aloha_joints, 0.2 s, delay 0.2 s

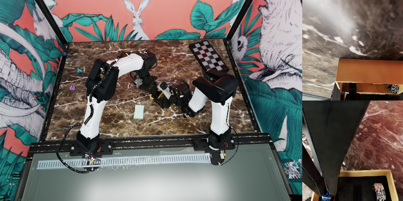R joints 36 113 21 65 -17 -7, 286 -46 19, 54 71 -45, 79 -61 0, 75. L joints -38 128 99 -62 28 -91, 282 -17 46, -32 -37 -88, 80 -60 -4, 8. Camera -182 27 844, 47 -3 -88, -5 -100 1
[-0.658, 2.239, 1.731, -1.086, 0.493, -1.589, 0.08, 0.624, 1.977, 0.366, 1.142, -0.290, -0.128, 0.78]

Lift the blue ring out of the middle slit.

[-0.657, 2.254, 1.738, -1.088, 0.498, -1.589, 0.24, 0.624, 1.977, 0.366, 1.142, -0.290, -0.128, 0.76]
